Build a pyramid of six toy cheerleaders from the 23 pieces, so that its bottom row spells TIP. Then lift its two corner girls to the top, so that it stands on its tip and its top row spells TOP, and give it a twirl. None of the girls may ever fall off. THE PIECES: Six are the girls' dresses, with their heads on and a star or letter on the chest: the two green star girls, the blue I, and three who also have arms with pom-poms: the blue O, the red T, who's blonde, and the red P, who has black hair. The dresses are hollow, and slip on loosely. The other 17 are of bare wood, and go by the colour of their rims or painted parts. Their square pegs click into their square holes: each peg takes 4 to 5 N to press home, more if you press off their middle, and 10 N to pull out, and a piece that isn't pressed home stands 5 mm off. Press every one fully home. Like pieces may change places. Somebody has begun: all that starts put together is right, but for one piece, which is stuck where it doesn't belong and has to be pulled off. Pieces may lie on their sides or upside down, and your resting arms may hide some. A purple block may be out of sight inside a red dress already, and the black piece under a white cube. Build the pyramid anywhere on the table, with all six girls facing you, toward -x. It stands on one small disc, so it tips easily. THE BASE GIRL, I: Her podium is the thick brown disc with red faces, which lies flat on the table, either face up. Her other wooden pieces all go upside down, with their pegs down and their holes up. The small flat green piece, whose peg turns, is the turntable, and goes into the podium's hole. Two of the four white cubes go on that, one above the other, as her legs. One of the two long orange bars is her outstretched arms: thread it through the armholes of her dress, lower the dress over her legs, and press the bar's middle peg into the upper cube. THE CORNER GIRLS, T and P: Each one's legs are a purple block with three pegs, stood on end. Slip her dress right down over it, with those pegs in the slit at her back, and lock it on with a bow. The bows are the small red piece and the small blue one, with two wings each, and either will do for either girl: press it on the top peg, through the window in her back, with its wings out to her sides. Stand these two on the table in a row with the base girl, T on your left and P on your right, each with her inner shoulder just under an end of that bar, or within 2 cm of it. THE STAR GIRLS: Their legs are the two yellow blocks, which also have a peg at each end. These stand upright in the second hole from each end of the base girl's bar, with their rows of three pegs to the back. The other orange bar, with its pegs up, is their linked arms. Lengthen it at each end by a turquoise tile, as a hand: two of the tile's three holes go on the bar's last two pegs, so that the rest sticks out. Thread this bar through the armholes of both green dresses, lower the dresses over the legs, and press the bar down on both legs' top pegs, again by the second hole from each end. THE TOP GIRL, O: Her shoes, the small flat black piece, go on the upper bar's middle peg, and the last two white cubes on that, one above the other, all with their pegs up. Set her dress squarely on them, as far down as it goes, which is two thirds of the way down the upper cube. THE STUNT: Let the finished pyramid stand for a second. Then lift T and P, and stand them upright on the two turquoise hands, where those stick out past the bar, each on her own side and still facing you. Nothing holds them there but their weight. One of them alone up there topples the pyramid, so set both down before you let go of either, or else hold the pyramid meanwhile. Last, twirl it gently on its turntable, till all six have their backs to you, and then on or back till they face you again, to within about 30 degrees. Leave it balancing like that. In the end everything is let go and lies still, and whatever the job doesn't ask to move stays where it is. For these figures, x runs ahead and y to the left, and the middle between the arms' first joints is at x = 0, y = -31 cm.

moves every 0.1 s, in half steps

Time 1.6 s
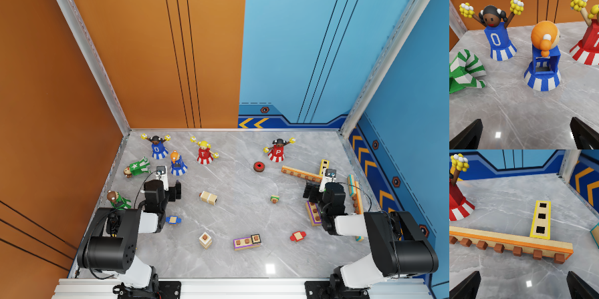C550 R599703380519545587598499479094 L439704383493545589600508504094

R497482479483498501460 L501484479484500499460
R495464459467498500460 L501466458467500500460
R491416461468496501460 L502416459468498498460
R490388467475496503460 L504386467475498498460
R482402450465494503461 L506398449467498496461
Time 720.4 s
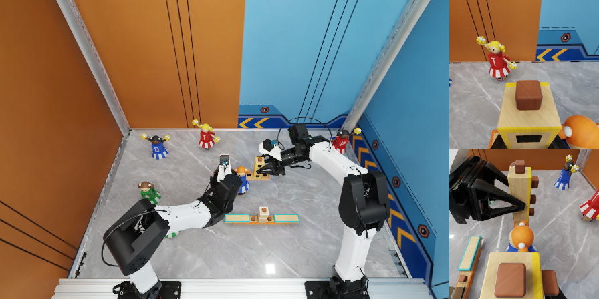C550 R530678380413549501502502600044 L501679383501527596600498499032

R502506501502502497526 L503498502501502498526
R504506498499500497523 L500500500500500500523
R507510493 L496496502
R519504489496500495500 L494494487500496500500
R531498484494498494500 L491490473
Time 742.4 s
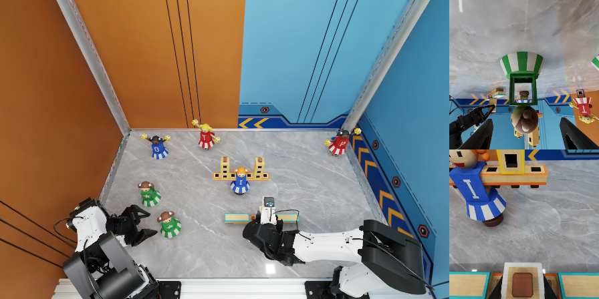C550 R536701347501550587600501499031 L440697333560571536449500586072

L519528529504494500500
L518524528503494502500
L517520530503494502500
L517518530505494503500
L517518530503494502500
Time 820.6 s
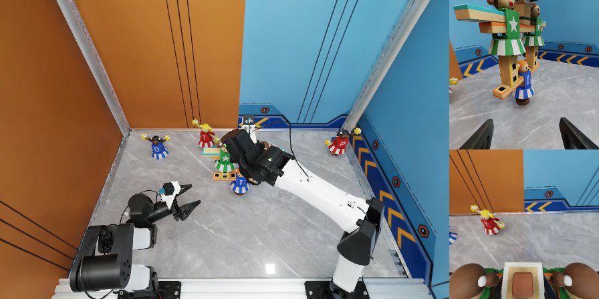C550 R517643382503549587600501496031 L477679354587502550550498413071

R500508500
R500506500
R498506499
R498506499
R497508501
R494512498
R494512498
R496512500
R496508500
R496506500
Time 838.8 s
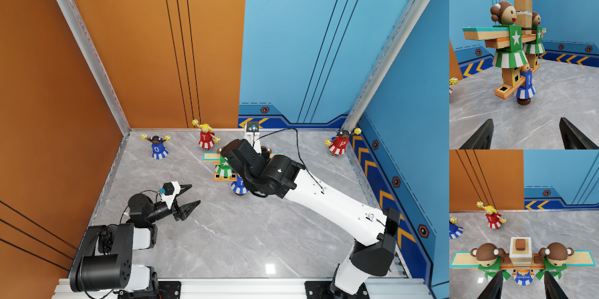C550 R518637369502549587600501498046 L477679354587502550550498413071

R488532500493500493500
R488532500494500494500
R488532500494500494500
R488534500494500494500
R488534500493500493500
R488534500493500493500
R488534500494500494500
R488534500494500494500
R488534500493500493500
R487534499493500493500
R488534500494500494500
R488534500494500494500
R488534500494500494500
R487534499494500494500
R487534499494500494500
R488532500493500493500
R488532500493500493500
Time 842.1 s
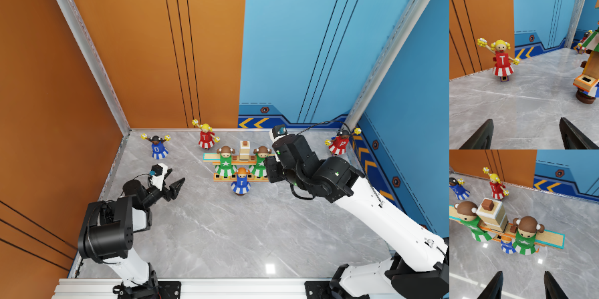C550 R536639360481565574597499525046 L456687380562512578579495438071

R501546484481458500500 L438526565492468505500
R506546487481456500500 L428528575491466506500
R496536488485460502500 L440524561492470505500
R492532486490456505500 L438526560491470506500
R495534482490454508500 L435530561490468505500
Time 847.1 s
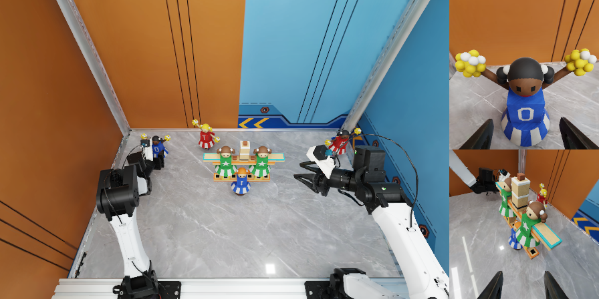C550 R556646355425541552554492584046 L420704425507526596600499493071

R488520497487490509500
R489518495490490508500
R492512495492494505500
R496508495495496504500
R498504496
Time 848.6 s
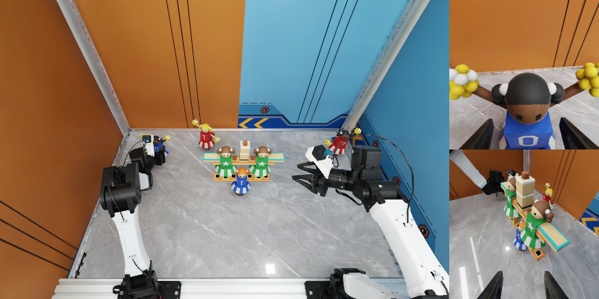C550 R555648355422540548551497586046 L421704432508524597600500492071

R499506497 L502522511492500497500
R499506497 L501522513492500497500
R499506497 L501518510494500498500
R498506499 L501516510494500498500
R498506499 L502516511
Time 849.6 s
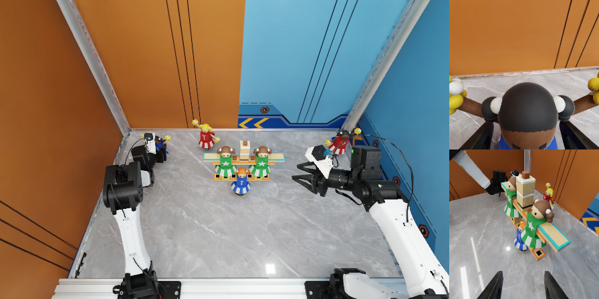C550 R555648355422540547551498586046 L421706436508524597600500492071

R499504497 L500514496
L499514497
L498514496
L499514494
L499514494
L500514496
L500514496
L500514496
L500514496
L500514496
L500514496
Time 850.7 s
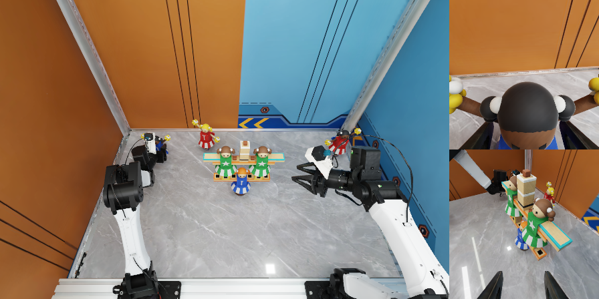C550 R555648355421540547551499586046 L421706436508524597600499492071

L500512496
L499510497
L499508497
L499506497
L499504497
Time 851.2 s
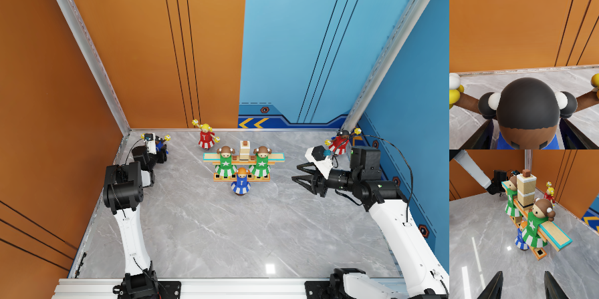C550 R555648355421540547551499586046 L421707436508526596600499492071

L499504497
L499504497
L499504497
L499504497
L499504497
L499504497500500500460
L499504497500500500460
L501504498500502500460
L501504498500502500460
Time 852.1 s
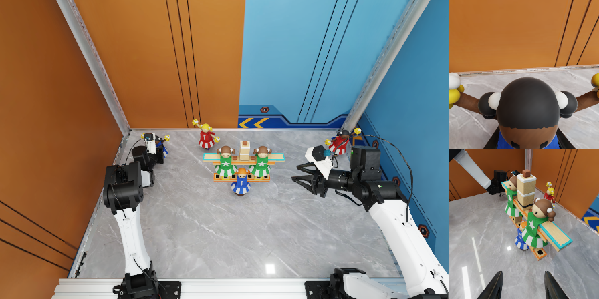C550 R555648355421540547551499586046 L421707436508526596600499492040

L501504498500500500461
L501504498500500500461
L501504498
L501504498
hold
L501504498
L499504497
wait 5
L501504498
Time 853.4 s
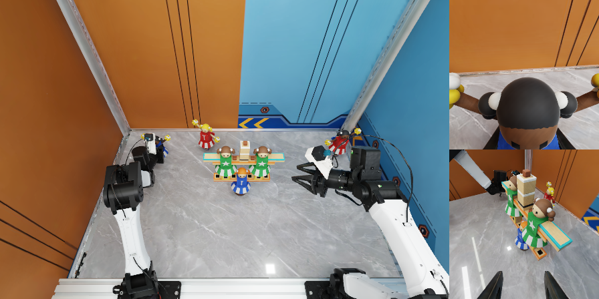C550 R555648355421540547551499586046 L421707436508525596600499492040

L500504500
L500504500
hold
L500504500
L500504500
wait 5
L501492498494500498490
L500482496491500499490
L502466497491500499490
L503452495491498499490
L513432491491496499490
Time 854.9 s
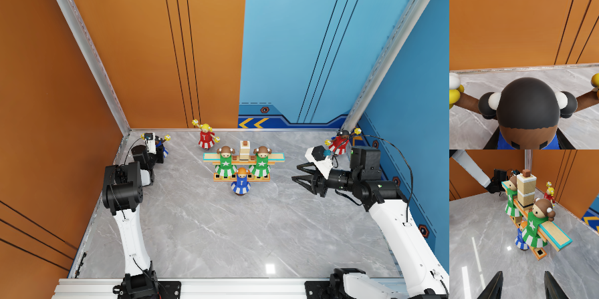C550 R555648355421540547551499586046 L421707435507530595600498493040

L524414489492496497490
L541388481496496500490
L551364476500494500490
L558342468504494500490
L537364479509494501490
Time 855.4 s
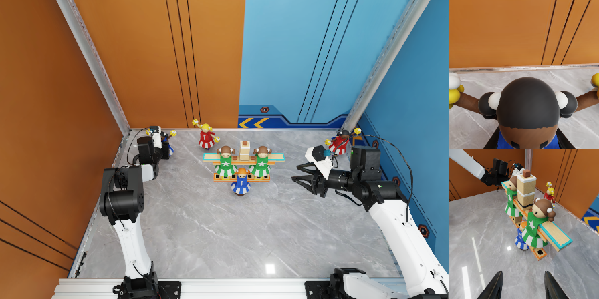C550 R555648355421540547551499586046 L430697431507539592600496494040

L537368472506494502490
L541372465502492501490
L550356456502492501490
L535364468509494501490
L539352468512494500490
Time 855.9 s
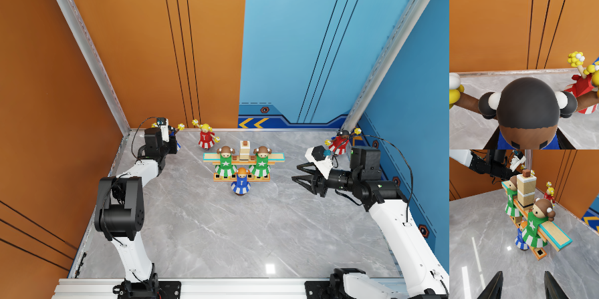C550 R555648355421540547551499586046 L443680424507543590600496494040

L539348465511492502490
L547330456511492502490
L533344467515494502490
L536336462516494501490
L538344455512492500490
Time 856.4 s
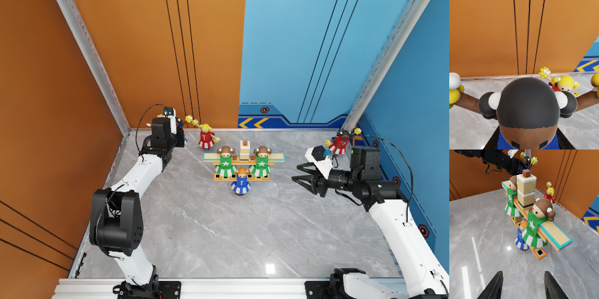C550 R555648355421540547551499586046 L452664418505545589600498496040

L544336445509490501490
L532354454513492501490
L532348447516492501490
L531352439513488501490
L539338435512486500490
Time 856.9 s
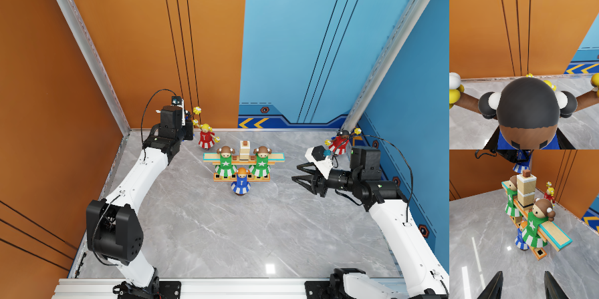C550 R555648355421540547551499586046 L463647412502547588600500498040

L528356444515490498490
L527358439515488498490
L529368433513486501490
L543354428513484501490
L568354430520486498490
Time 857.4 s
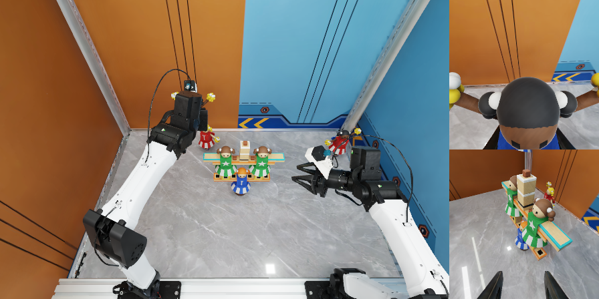C550 R555648355421540547551499586046 L478624402501541591600501499040

L572380435517484499490
L560422446514482500490
L551442454514482497490
L542450460515484495490
L518446471516484494490
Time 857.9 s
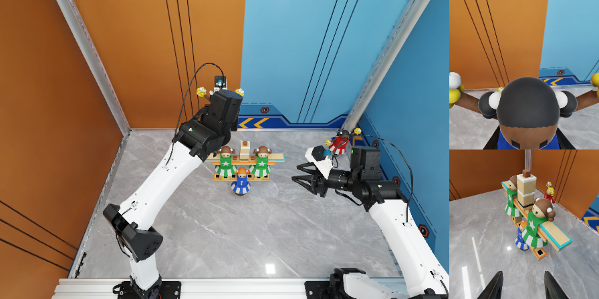C550 R555648355421540547551499586046 L498615393500536593600502500040

L521446471520486491490
L530452467521488490490
L547456464522490488490
L537458472520494487490
L534468477517494487490
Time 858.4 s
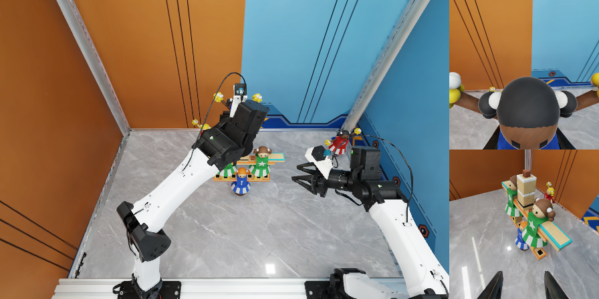C550 R555648355421540547551499586046 L510615388499532595600503500040

L532472475519494486490
L529476476517494487490
L531490477515496488490
L522490481514498490490
L506484487512496489490
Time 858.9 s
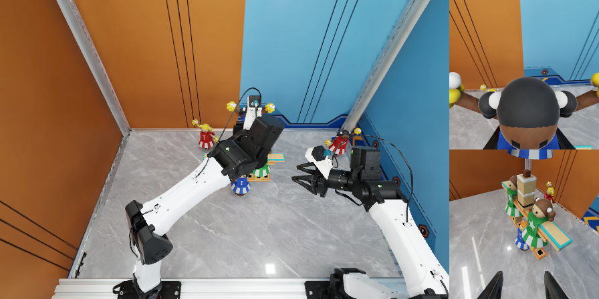C550 R555648355421540547551499586046 L519620384501530595600502498040

L494478491512496489490
L484470492514494485490
L481472493513496487490
L476460489513496487490
L473442487515496484490
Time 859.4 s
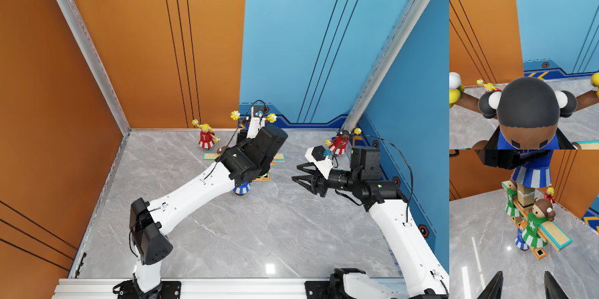C550 R555648355421540547551499586046 L522630385500532595600506498040

L470434483515496484490
L469438482514496485490
L470444483512496489490
L471444486512496489490
L471444486512496489490
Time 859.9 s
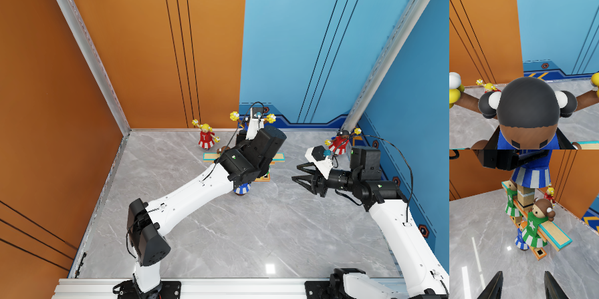C550 R555648355421540547551499586046 L521630385501531595600505498040

L472444484512496489490
L472444484509496489490
L474444486509496489490
L471444486509496489490
L474444486509496489490
L474444486511496490490
L474444486511496490490
L471444486509496489490
L471444486509496489490
L473444487509496489490
L474444486509496489490
L474444486509496489490
L474444486511496490490
L474444486511496490490
L474444486511496490490
L471444486509496489490
L471444486509496489490
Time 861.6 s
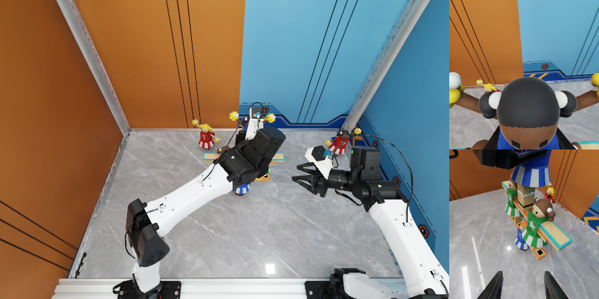C550 R555648355421540547551499586046 L521630384501530595600504498040

L473446487508496491490
L477452488507496493490
L479456489507496493490
L480454490508496491490
L480454490508496491490
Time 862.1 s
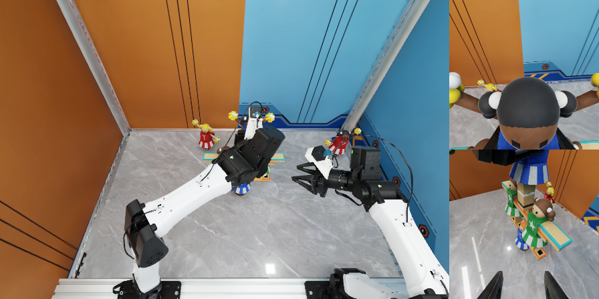C550 R555648355421540547551499586046 L520629384500530595600504498040

L480454490508496491490
L480454490508498491490
L479454492508498491490
L479454492508498491490
L482454491508498491490
L482454491508498491490
L482454491508498491490
L482454491508498491490
L482454491508498491490
L482456491508498491490
L487464494507498493490
L492478497505498496490
L499490502
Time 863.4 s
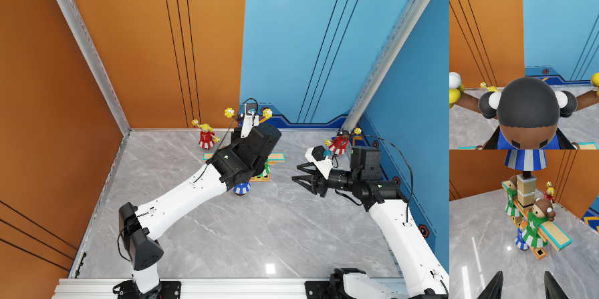C550 R555648355421540547551499586046 L518624382501528596600501499040

L502494501
L502494501
L501494503
L502494504
L503494502
L503494502
L503494502
L503494502
L503494502
L503494502
L502494504
L502498504
L503504502
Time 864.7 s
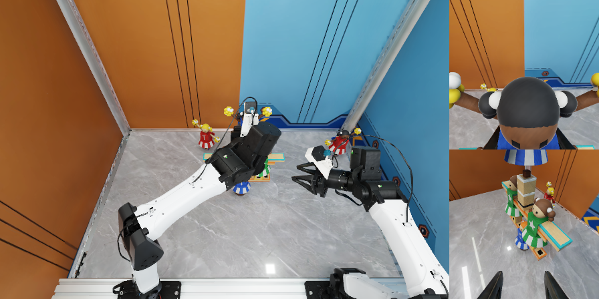C550 R555648355421540547551499586046 L518622382501526596600499500040

L503506502
L503506502
L503508502
L505510503500500500490
L507514504502500497490
L507522504
L505532503
L502528501
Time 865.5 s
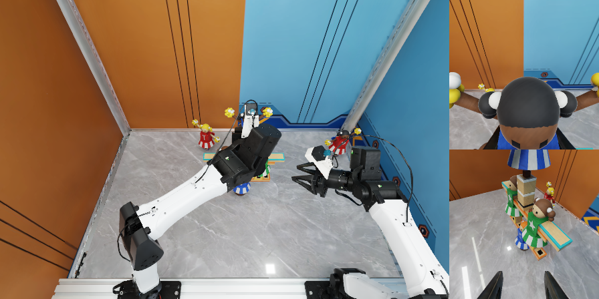C550 R555648355421540547551499586046 L518624383501525597600498500040

L498522499
L498520496499500502490
L496524495
L496522495498500503490
L495516497
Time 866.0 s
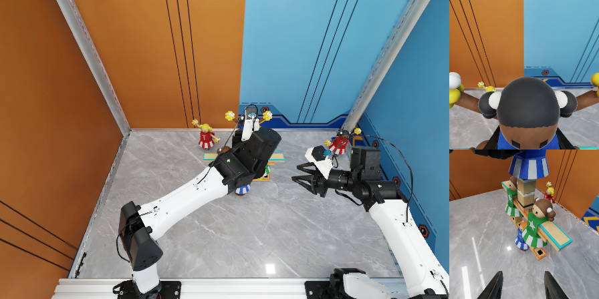C550 R555648355421540547551499586046 L519627383500525597600499500040

L495510497
L495508497
L493508496
L493510496
L496510495
L496510495
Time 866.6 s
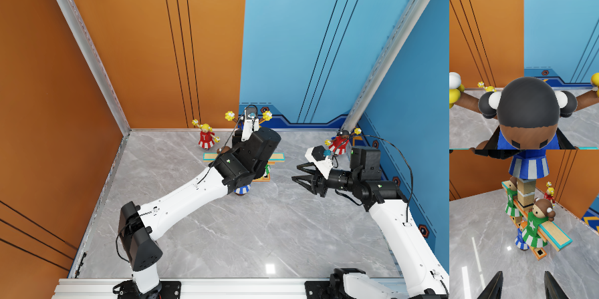C550 R555648355421540547551499586046 L519627383500525597600498500040

L496510495
L495510497
L495510497
L495510497
L495510497
L496510495
L498508496
L498506496
L497506498
L497508498
L497506498
L497506498
L497506498
L497506498
L497506498
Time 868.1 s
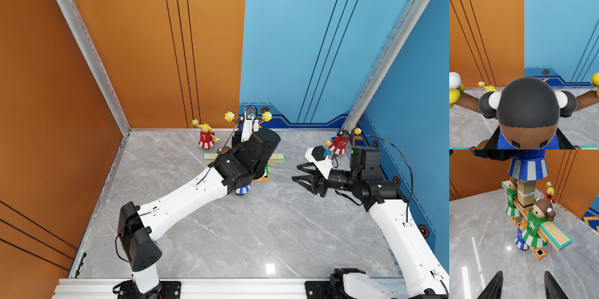C550 R555648355421540547551499586046 L518628383500525597600499500040

L498506496
L499506497
L499506497
L498508499
L498512499
L498516499
L499518497
L498518496
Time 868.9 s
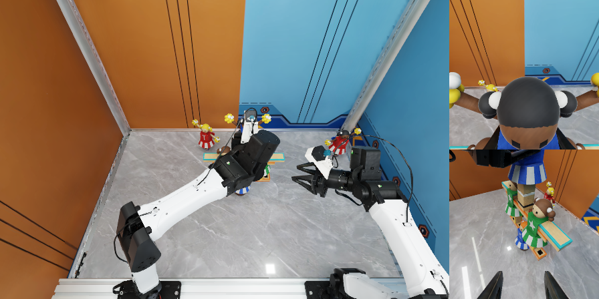C550 R555648355421540547551499586046 L518630383500526597600500500040

L498518496
L498516496
L499514497
L498516499
L498516499
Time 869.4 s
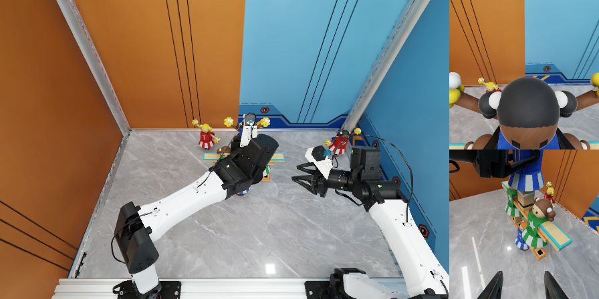C550 R555648355421540547551499586046 L518633383500526597600500500040

L498516499
L498518499501500503490
L497514498
L498512499
L498506499
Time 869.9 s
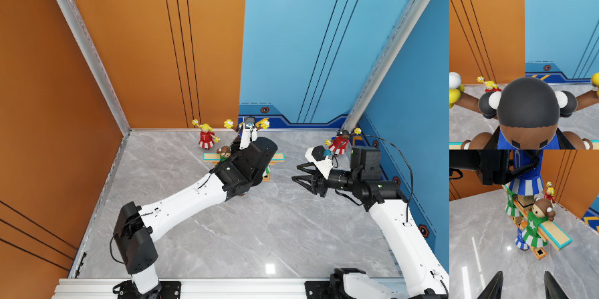C550 R555648355421540547551499586046 L518635383500526597600499500040

L497504498
L496504500
L496504500
L497504498
L498504499
L497504498
L497504498
L497504498
L497506498
L496504500
L496504500
L498504499
L498504499
L498504499
L498504499
L498504499
L498504499
L497504501
L498504499
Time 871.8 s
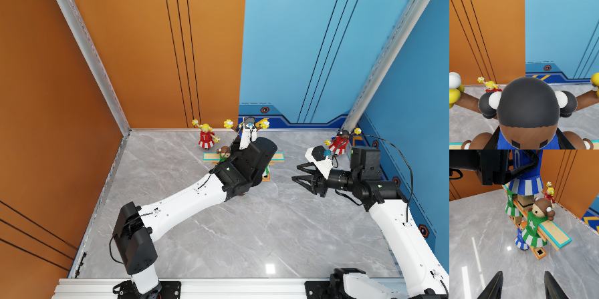C550 R555648355421540547551499586046 L517635383500525597600500500040

L498504499
L500504500
L500504500
L500504500499500502518
L500504500499500502518
L497504501499500502516
L498506499
L499504487
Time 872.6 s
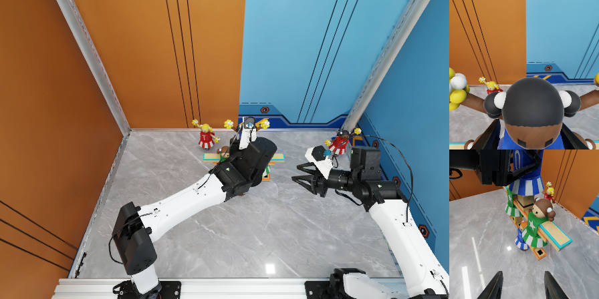C550 R555648355421540547551499586046 L517635383499525597600500501056

L498504477497500501500
L498500470
L501502465
L498506466
L497512472493498503500
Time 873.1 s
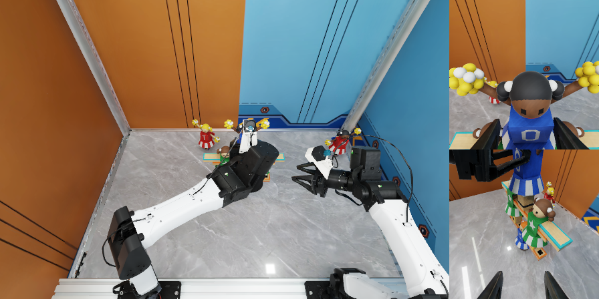C550 R555648355421540547551499586046 L517632377500524597600500500056

L496514476493498503500
L498514480495498504500
L502510482496500502500
L502508482
L504508483496502500500
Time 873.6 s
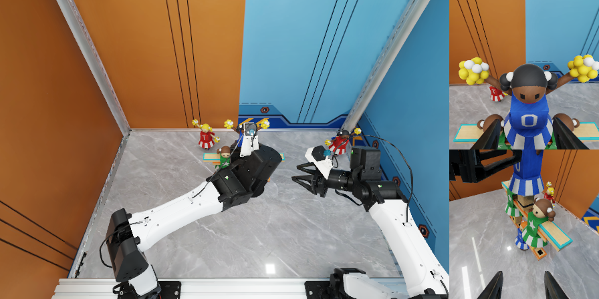C550 R555648355421540547551499586046 L517631373499524597600500501056

L501510487
L501512491
L500514496
L501516498
L501516498
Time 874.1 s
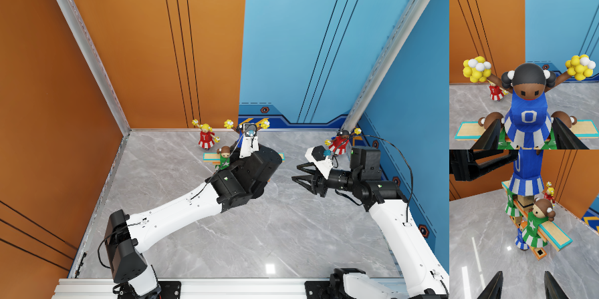C550 R555648355421540547551499586046 L517631372500524597600500500056

L503514499
L503514499
L503512499
L503512499
L503512499
L503512499
L503512499
L503512499
L503510499
L504510500
L504510500
L504510500
L504510500
L504510500
L504510500
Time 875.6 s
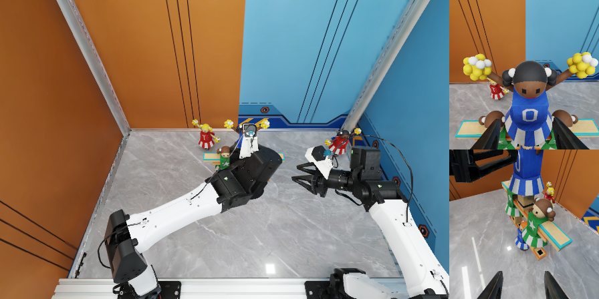C550 R555648355421540547551499586046 L517631372500525597600500501056

L504508500
L504508500
L504508500
L504506500
L504506500
R520498525503510499518 L481512481494500501507
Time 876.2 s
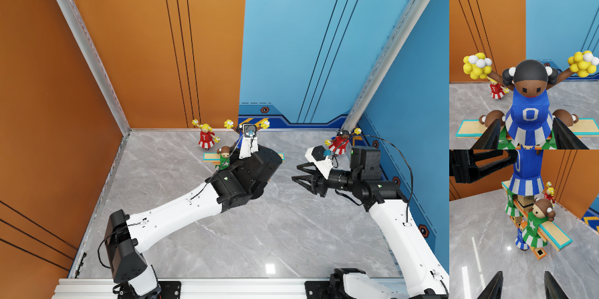C550 R555648355422540547551499586050 L516632372499526597600500501058

R541498547507520500518 L460516463491500504507
R559498568511528498510 L438518444486500503505
R549500564508524498500 L443504452490500501500
R552508564507526497500 L441502455491500499500
R558510565506528499500 L441510458490502501500
